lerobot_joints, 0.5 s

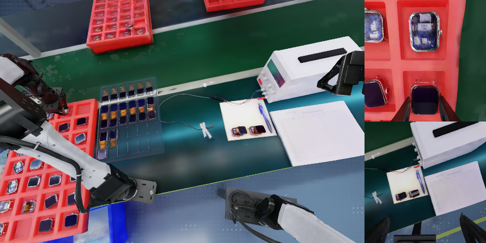R joints -13 77 100 -85 -5 -11, 272 -277 297, 47 -1 -88, -1 -100 1, 92. L joints 51 125 99 -58 -11 -56, 258 594 31, -8 22 -97, 95 30 -1, 36. Camera 57 3 547, 37 12 -92, 15 -99 -7
{"right_j1.pos": -13.1, "right_j2.pos": 77.3, "right_j3.pos": 99.8, "right_j4.pos": -85.5, "right_j5.pos": -5.2, "right_j6.pos": -11.0, "right_grip.pos": 100, "left_j1.pos": 50.6, "left_j2.pos": 124.9, "left_j3.pos": 98.8, "left_j4.pos": -57.5, "left_j5.pos": -11.3, "left_j6.pos": -56.3, "left_grip.pos": 39}

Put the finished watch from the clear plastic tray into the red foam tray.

{"right_j1.pos": -13.1, "right_j2.pos": 77.3, "right_j3.pos": 99.8, "right_j4.pos": -85.5, "right_j5.pos": -5.2, "right_j6.pos": -11.0, "right_grip.pos": 100, "left_j1.pos": 50.5, "left_j2.pos": 125.6, "left_j3.pos": 96.8, "left_j4.pos": -54.6, "left_j5.pos": -11.9, "left_j6.pos": -56.7, "left_grip.pos": 28}
